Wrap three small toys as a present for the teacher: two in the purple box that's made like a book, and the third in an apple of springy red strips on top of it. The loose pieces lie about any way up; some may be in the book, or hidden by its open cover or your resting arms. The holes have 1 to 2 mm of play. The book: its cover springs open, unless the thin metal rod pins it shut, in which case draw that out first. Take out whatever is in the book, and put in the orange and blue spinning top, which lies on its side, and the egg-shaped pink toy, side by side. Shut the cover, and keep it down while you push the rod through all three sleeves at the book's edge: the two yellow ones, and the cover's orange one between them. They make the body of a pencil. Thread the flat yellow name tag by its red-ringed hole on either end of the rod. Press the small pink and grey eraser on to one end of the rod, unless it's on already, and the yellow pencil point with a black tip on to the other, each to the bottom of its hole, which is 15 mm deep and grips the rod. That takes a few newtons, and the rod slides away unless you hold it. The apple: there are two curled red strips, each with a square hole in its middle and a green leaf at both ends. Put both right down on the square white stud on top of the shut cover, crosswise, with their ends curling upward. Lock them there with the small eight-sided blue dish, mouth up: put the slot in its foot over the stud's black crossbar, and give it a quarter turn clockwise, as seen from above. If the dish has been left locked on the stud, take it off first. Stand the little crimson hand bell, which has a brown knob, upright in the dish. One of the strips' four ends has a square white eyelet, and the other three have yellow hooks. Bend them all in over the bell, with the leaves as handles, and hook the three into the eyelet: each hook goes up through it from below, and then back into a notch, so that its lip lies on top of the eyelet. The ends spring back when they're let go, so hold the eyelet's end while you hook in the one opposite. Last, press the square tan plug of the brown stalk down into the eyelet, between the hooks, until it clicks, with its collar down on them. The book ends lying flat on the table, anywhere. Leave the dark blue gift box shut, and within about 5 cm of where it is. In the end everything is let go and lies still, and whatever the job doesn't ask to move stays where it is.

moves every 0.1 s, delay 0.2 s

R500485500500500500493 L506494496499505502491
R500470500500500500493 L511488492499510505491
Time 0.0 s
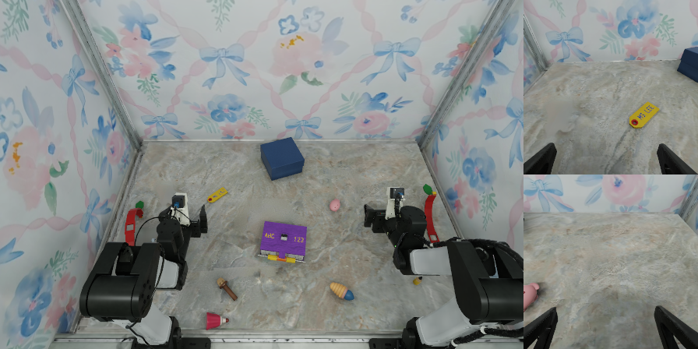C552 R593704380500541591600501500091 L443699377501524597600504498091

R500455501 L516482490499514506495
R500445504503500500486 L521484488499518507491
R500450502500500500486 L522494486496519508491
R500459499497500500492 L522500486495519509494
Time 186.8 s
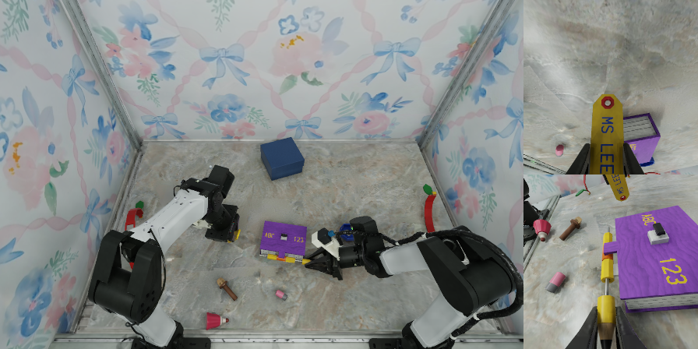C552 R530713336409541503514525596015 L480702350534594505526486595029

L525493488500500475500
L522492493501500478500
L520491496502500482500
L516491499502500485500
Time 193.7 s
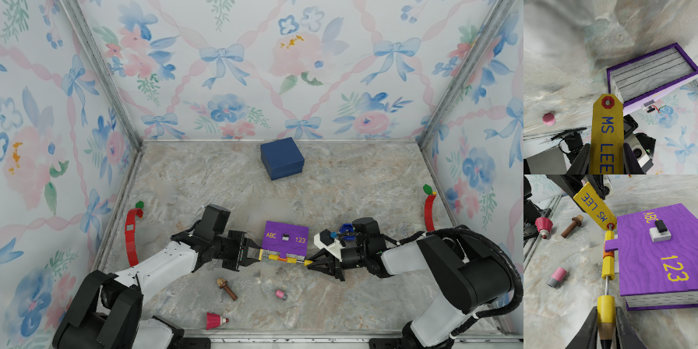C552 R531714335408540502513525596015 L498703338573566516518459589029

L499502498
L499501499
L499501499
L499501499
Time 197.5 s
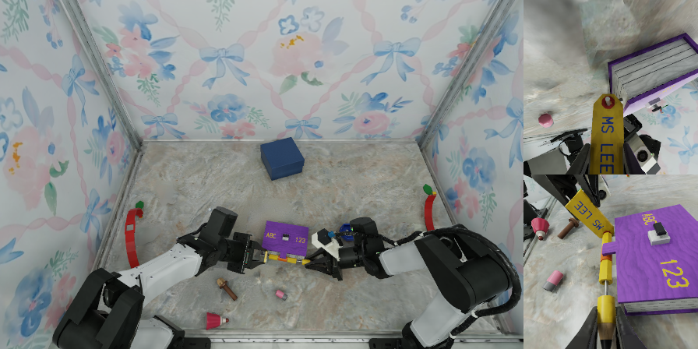C552 R530714336409541503515525596015 L501704336573567516519458589032

L500499500500501499513
hold
hold
hold
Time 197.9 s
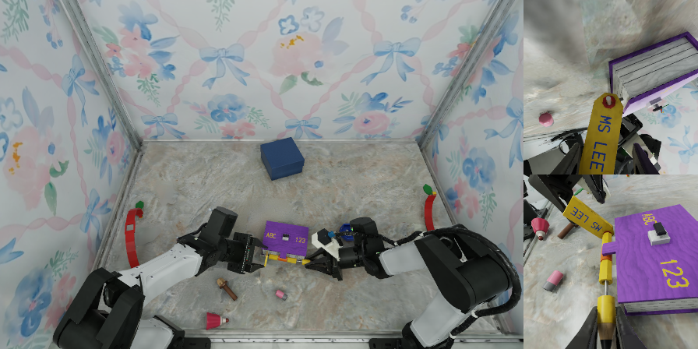C552 R530714336409541503515525596015 L501704336573566515519459589047

hold
hold
hold
hold
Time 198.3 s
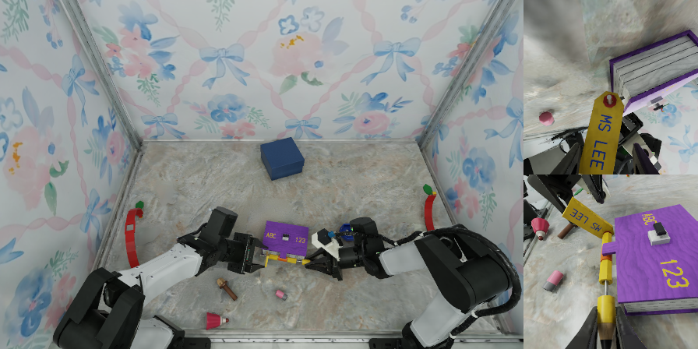C552 R530714336409541503515525596015 L502703336574566514520458589047

L495494501
L490488500501499500500
L486484499
L483482495
L481479492
L478478490497500502500
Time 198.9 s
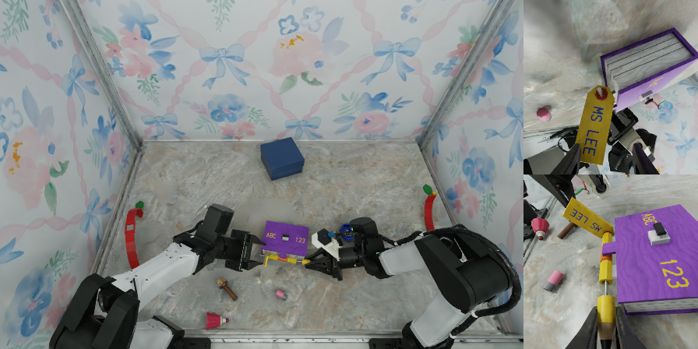C552 R530714336409541503515525596015 L499699337575564517518455588047

L472474486498502503500
L467472482499505504500
L477484480503511506500
L490498477506518507500
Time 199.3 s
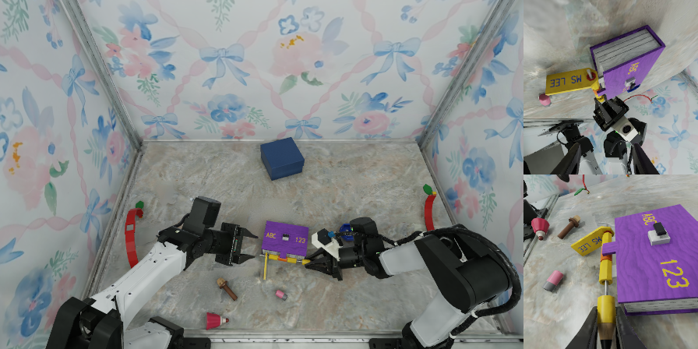C552 R530714336409541503515525596015 L492688338574564520517452586047

L500510477508522508500
L503512481510523508500
L504509485512523508500
L505506487514523507500
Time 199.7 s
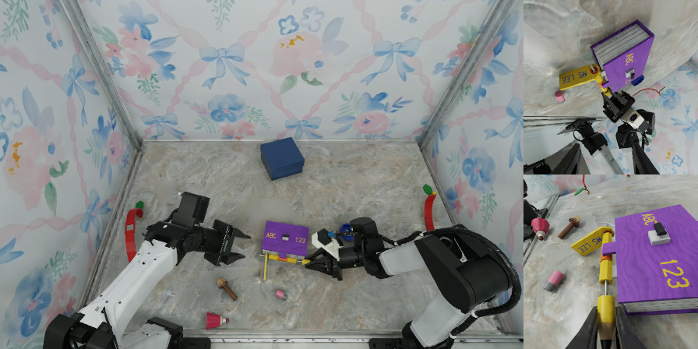C552 R530714336409541503514525596015 L490687335573566515534446577047

L504505488515523506500
L504505488515523506500
L503506489515523507500
L504506489515523507500
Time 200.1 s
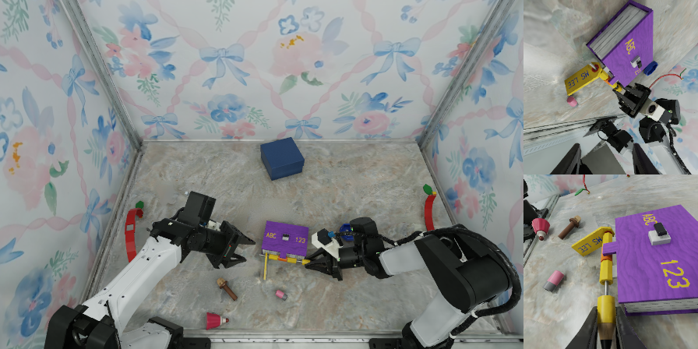C552 R530714336409541503514525596015 L492688333573568509552437558047

L503507490515523506500
L502508490515523506500
L501509491516523506500
L502508490516524506500
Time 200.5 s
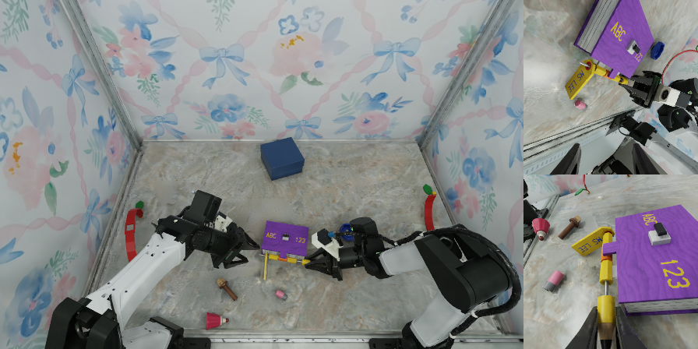C552 R530714336409541503514525596015 L494688331572569504564431534047

L502508490516524506496
L502509491516523506500
L501510491515523506500
L500510491515523506500
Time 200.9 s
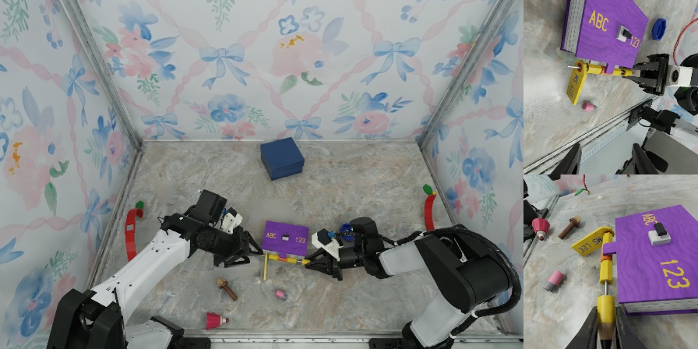C552 R530714336409541503514525596015 L496689329571571498571429504044

L500510492515523506500
L500510492516523505500
L500511492515523505500
L500511492515523505500
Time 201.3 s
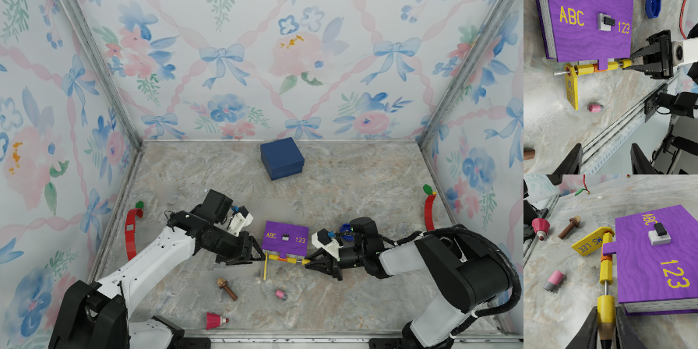C552 R530714336409541503514525596015 L497691328569572494570431480044

L500511492515523505500
L500511492515523505500
L499511492515522504500
L499512492514522504500
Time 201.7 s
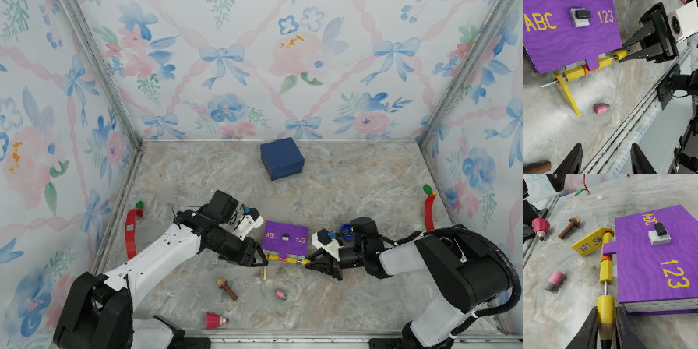C552 R530714336409541503514525596015 L499693327567574490563437455044

L499512492514522504500
L500512492514523504500
L500512493514523503500
L499512493514523503500
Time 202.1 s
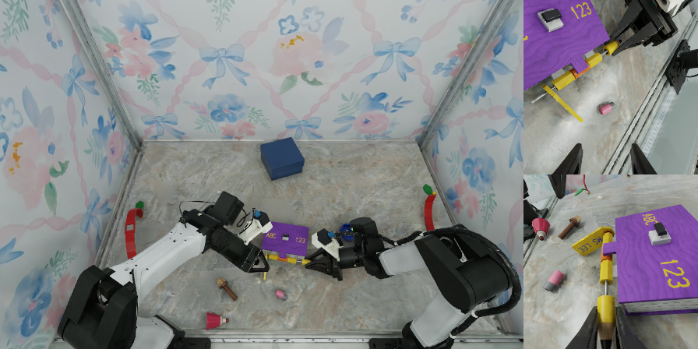C552 R530714336409541503514525596015 L500695325565575487551445434044

L499512492513523503500
L499512492513523503500
L499512492513523502500
L499513492513522502500
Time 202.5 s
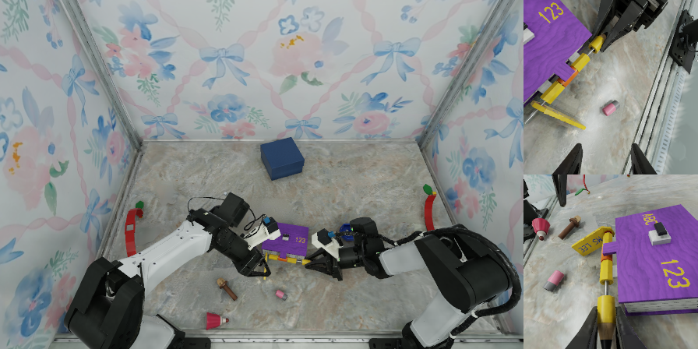C552 R530714336409541503514525596015 L502697324562576483534454418044

L499513492512522502500
L499513492512523502500
L499513493512523501500
L499513493512523501500
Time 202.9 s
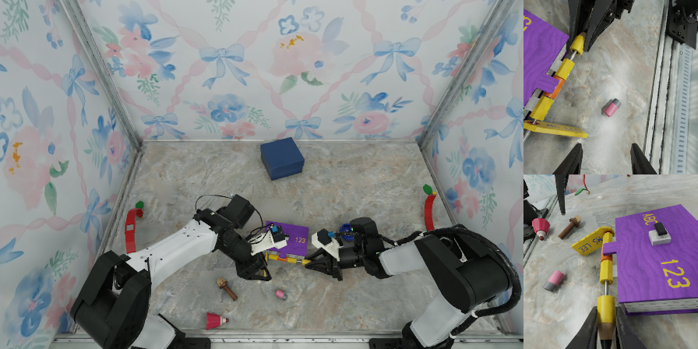C552 R530714336409541503514525596015 L503700323559578479512466407044

L499513493512522501500
L499513493512521501500
L499512493511521501500
L499512494511521500500
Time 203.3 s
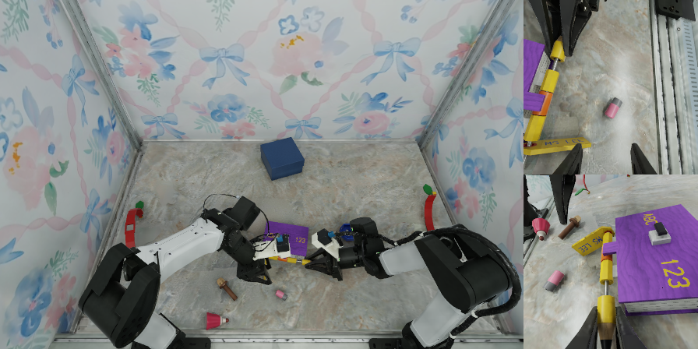C552 R530714336409541503514525596015 L504702321557579476494475403044

L500513495511521500500
L499513494511521500500
L500514494510521500500
L499513494510520500500
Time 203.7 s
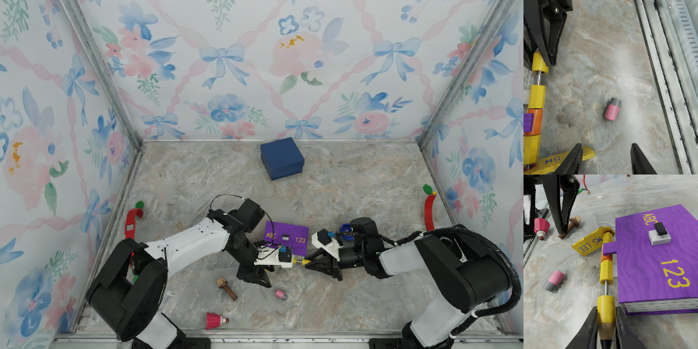C552 R530714336409541503514525596015 L506705320554580473471487405044

L498512495508516500500
L498512495507515501500
L498512495507515501500
L498514494507515501500
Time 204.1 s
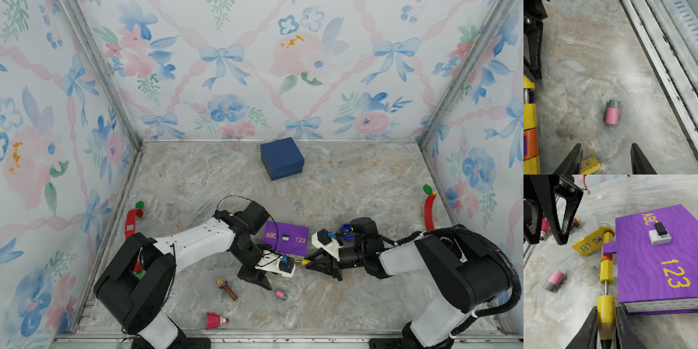C552 R530714336409541503514525596015 L507707320552580471458495409044

L497512494505512501500
L496509495503508502500
L494507495501504503500
L494506494500503504500
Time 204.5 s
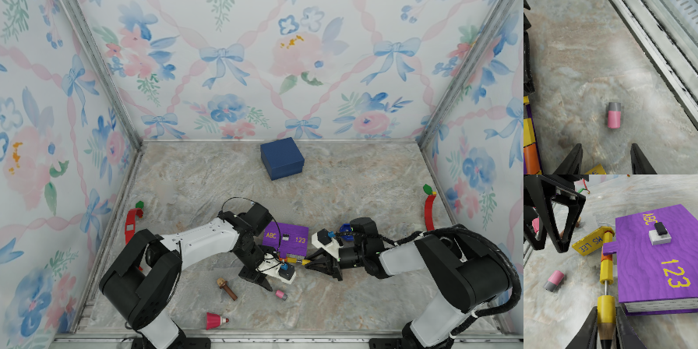C552 R530714336409541503514525596015 L508709320551581470447502415044

L494506494499502504500
L494506494499501504500
L494505495499500504500
L494505495498500504500
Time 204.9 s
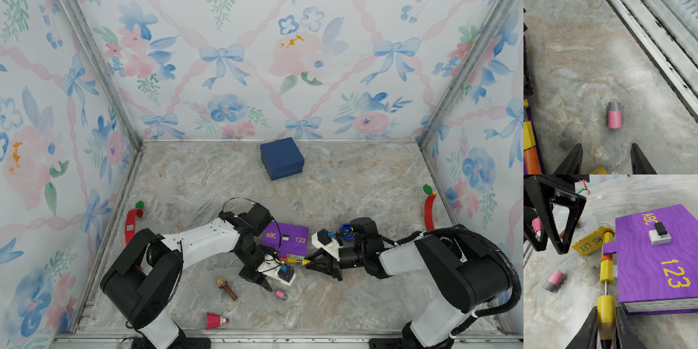C552 R530714336409541503514525596015 L508710319550581470446503416044

L495504495498500503500
L496503495498500502500
L497502496
L498502497
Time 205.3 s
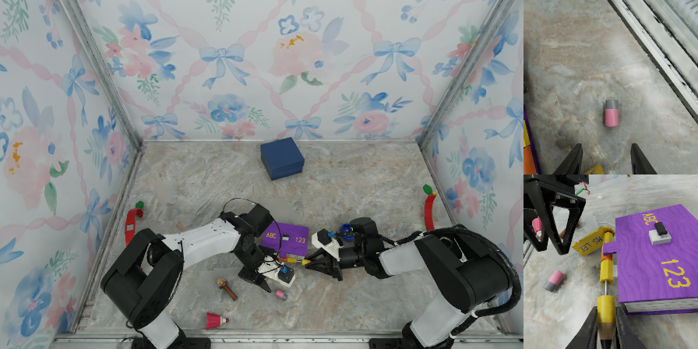C552 R530714336409541503514525596015 L507710319548582470445502416044

L498502498
L499501499
hold
hold
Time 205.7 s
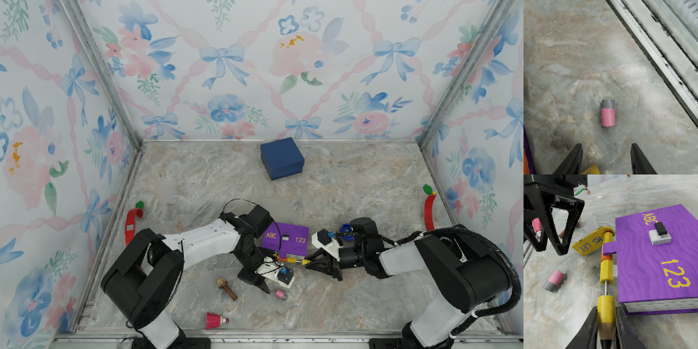C552 R530714336409541503514525596015 L506711318548582469445500416044

hold
L505507498
L508513495
L511515495500500500500
L512513498
L512510503502499499500
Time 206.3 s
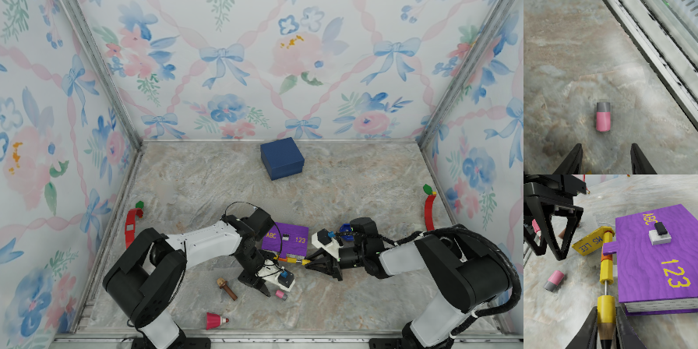C552 R530714336409541503514525596015 L507714315546582467444498417044

L511508504503498499500
L509507504502498499500
L508506503502498499500
L508506503
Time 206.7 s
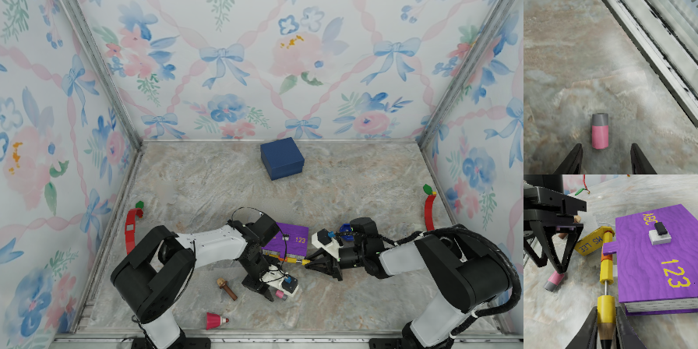C552 R530714336409541503514525596015 L509717315546583467443499418044

L508507502
L508507502
L507504503
L506502504
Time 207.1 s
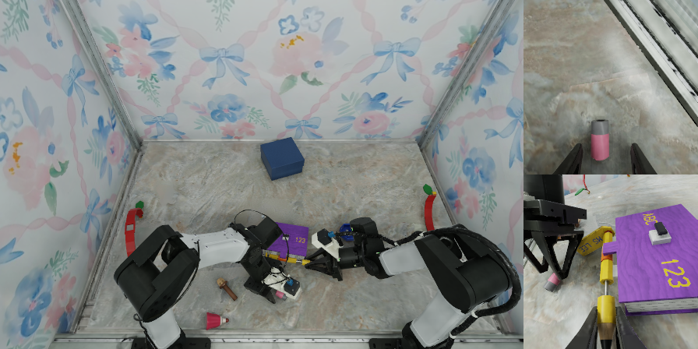C552 R530714336409541503514525596015 L510719314546583467443499418044

L505500505
L504500504
L503500504
L503500504
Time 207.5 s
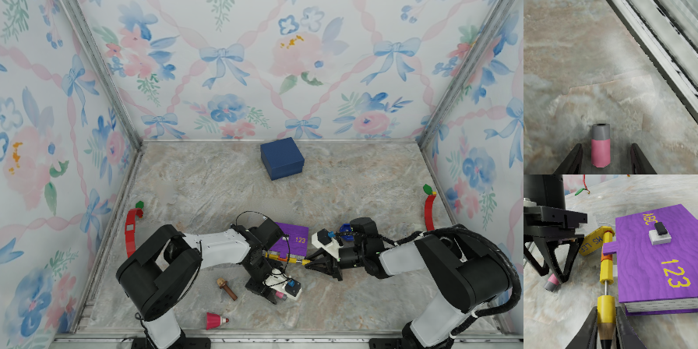C552 R530714336409541503514525596015 L511720314546583468444499417044

L503500503
L502500502
hold
hold
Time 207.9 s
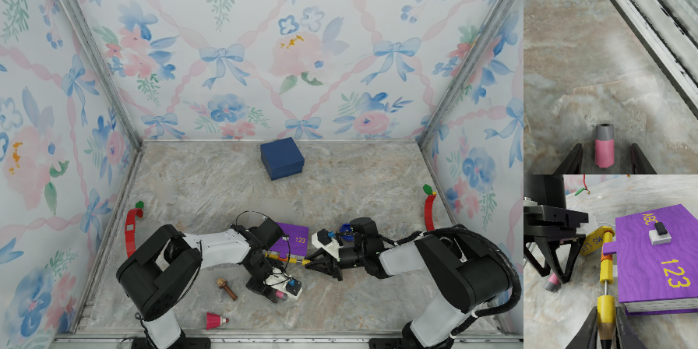C552 R530714336409541503514525596015 L512720315547583469445500417044

hold
hold
L500500500500500500466
L500500500500500500465
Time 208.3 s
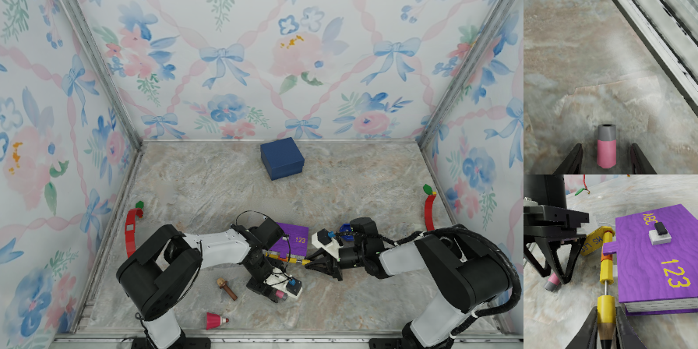C552 R530714336409541503514525596015 L512720315547583469445500417044

L500500500500500500481
L500500500500500500495
L500500500500500500495
L500500500500500500495
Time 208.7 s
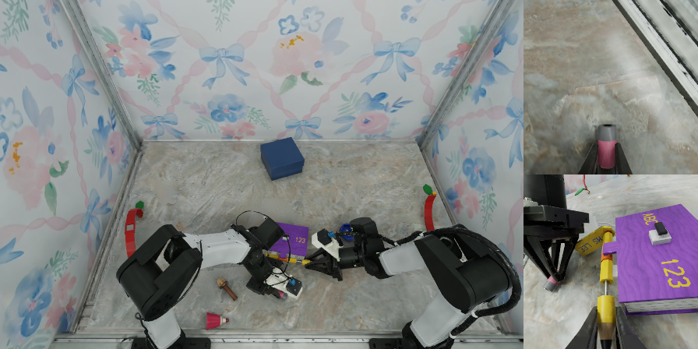C552 R530714336409541503514525596015 L512720315547583469445500417015

L500500500500500500504
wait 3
R503500500 L500493499
R505500501 L500486499
R507500500 L499480499
R507500499 L500473500
R505499499 L500466504502499498500
R503499499 L498462507502498498500
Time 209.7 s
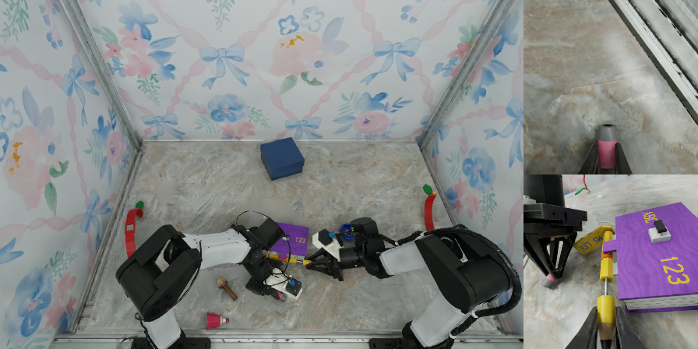C552 R531714336409541503514526595015 L511717314546583468445499417015

R502499499 L489460512504495497500
R502499499 L481458517506493496500
L482467515505494497500
L478472519507492496500
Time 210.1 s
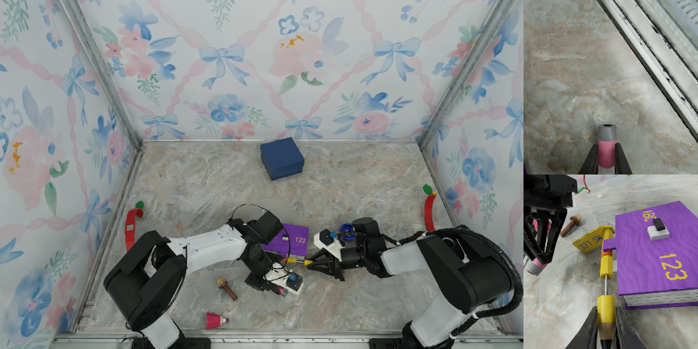C552 R531714336409541503514526596015 L510708316549583472447502415015

L475477523508492495500
L478481520507493496500
L474487521509492495500
L472493521509492495500
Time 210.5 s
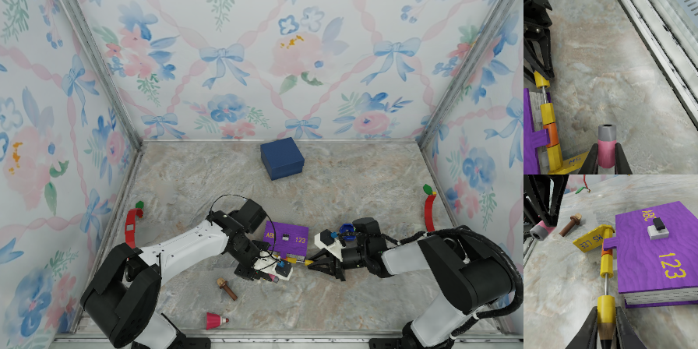C552 R532714336409541503514525596015 L503701324555582483458510410015

L475495519509493495500
L475495526511492493500
L476497528513492492500
L477498526512493492500
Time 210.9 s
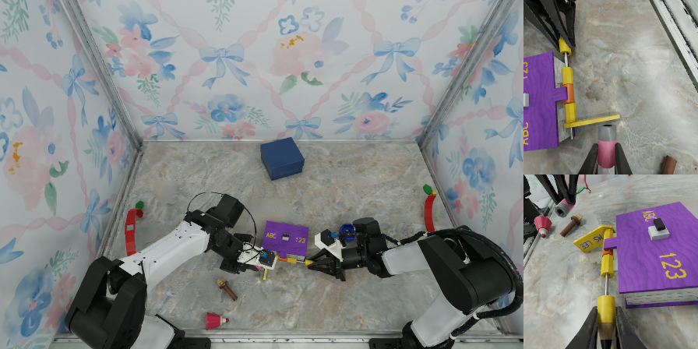C552 R532714335409541502514525596015 L495701329558581493467516407015

L481503527513493491500
L487504526514495491500
L489507525513495491500
L495500522512497492500
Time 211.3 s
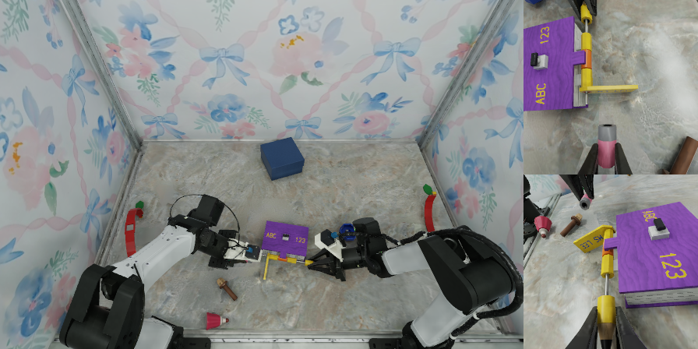C552 R532714335409541502514525596015 L486706336560580506478523405015

L506499518510500492500
L512500513507502494500
L514503509505502495500
L514502507504502495500
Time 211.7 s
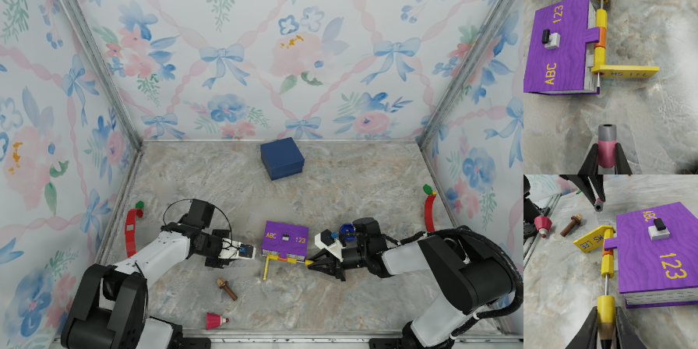C552 R532714335409541502514525596015 L484710341562577514483531407015

L513501506503501495500
L511500506503500496500
L511500506502500496500
L510500505502500496500
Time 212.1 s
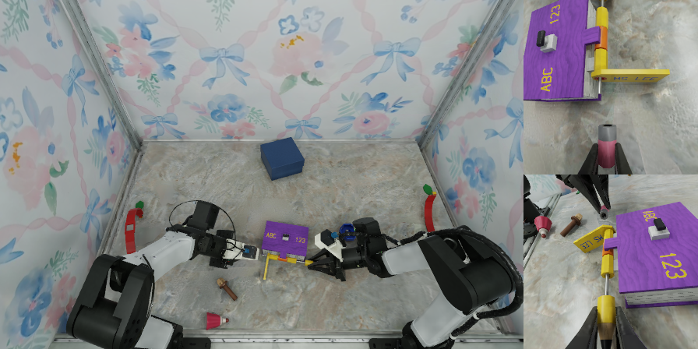C552 R532714335409541502514525596015 L488712342563576514482532407015

L509501505502500497500
L507499504502500497500
L505497504503500497500
L503496504503500498500
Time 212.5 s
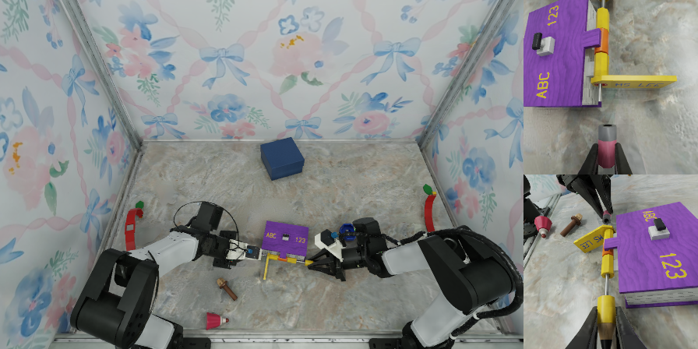C552 R532714335409541502514525596015 L489714342564575513482532407015

L502496504502500498500
L502495504
L502495504
L502495504
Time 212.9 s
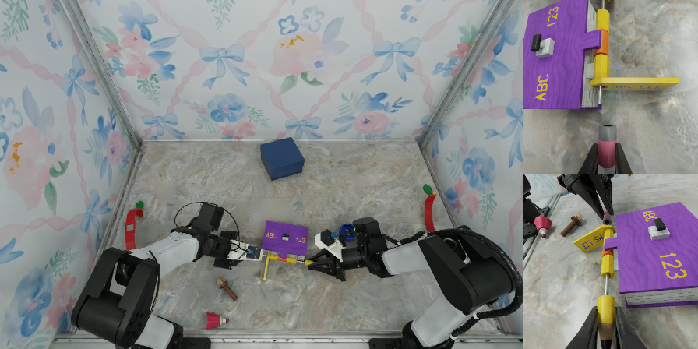C552 R532714335409541502514525596015 L490714342564575514482533407015

L502496503
L502496502
L502497502
L501497501
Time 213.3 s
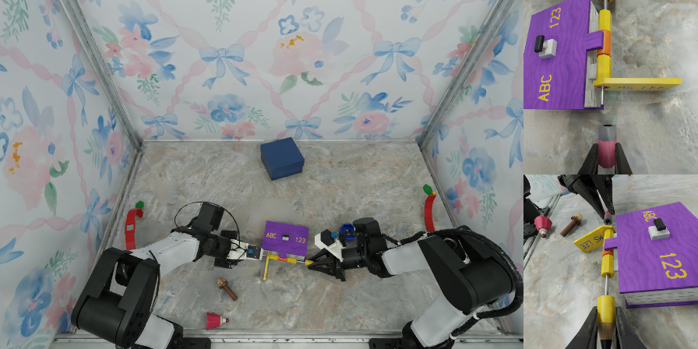C552 R532714335409541502514525596015 L490714343565575515482534408015

L501497501
L501497500
L501498500
L501498500
L501498501
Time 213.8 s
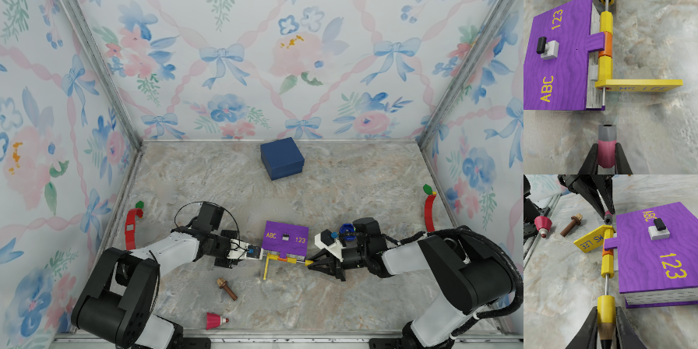C552 R532714335409541502514525596015 L490713343565574515482534408015

L500498501
L500498501
L500498501
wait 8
L503501499
L506501499
L507501500
L508501500
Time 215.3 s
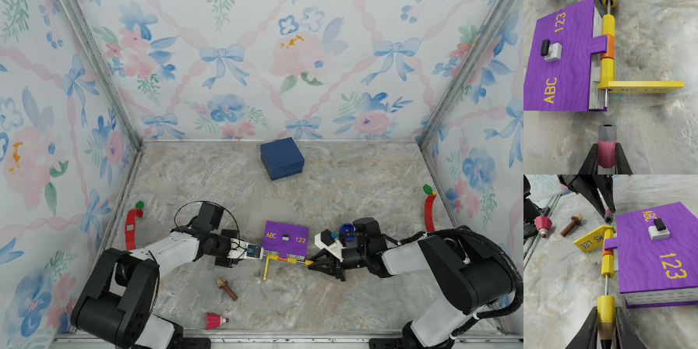C552 R532714335409541502514525596015 L491713343566574515482534408015

L508501502
L507502503
L504502504
L502503505
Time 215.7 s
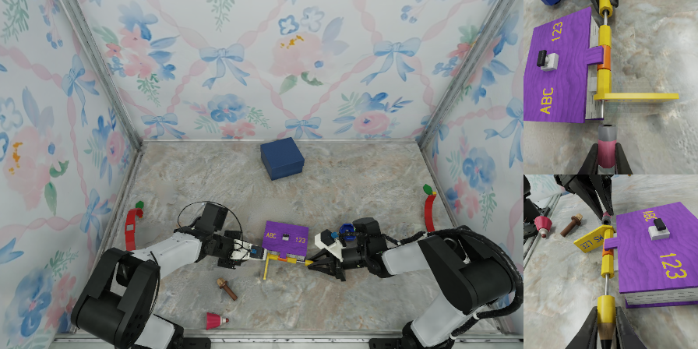C552 R532714335409541502514525596015 L493712341567573513481533408015

L500503506
L500503505
L500504505
L499504505
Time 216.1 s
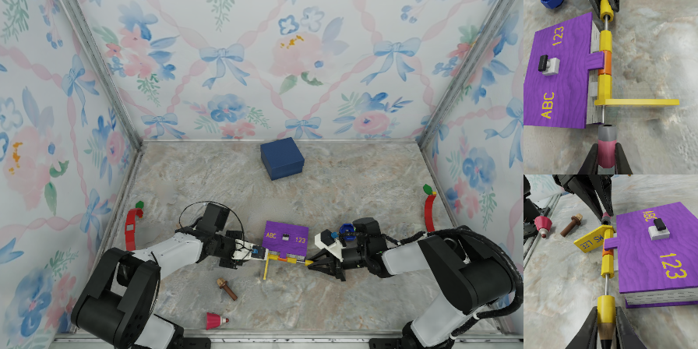C552 R532714335409541502514525596015 L494712341567573513482533407015

L499504504
L499504503
L499504502
L499502501
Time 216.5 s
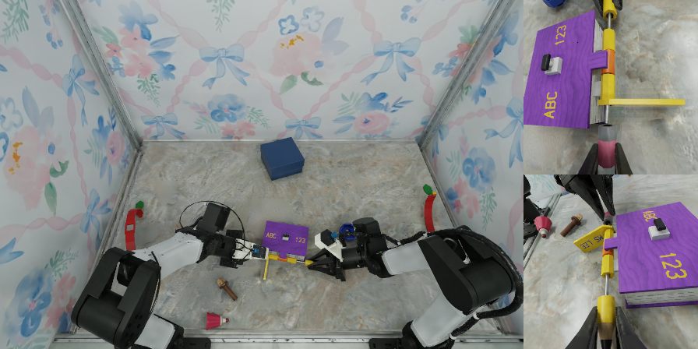C552 R532714335409541502514525596015 L494712342566574515482534408015

hold
hold
hold
R497500500
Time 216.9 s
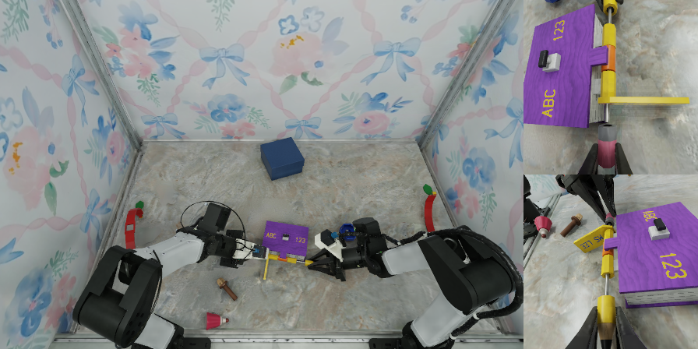C552 R532714335409541502514525596015 L494713343565574515482534408015

R494500500
R493500501
R492501502
R491502502
R490502503
R491500504502500500500 L502499499500501499500
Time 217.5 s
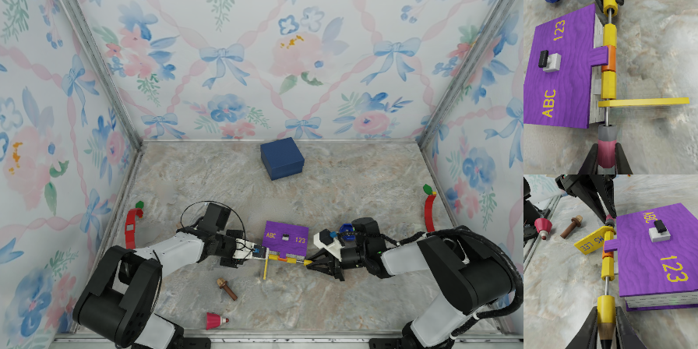C552 R530714335409541502514526595015 L494713343565574515482534408015

R492498505503499501500 L503498498
R494498505503499501500 L505497497500502498500
R494498505503499501500 L506497497500502497500
R494498505503499501500 L505497497500502497500
